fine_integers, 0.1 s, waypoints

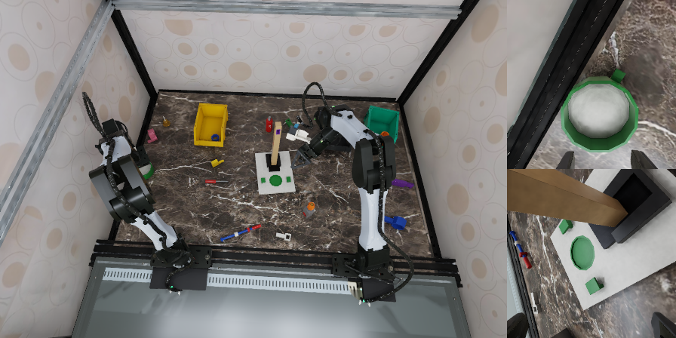R 350 -87 81, -36 61 -71, 66 -37 -66, 94. L 311 504 77, 22 13 -97, 52 -85 0, 43. Camera -156 48 978, 46 3 -89, 5 -100 0
34967,-8663,8061,-21126,-10464,801,9400,31111,50397,7669,-29367,-8232,-3823,4336

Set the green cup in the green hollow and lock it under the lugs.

35011,-8647,8078,-21057,-10461,802,9400,31111,50397,7669,-29457,-8144,-3908,4402
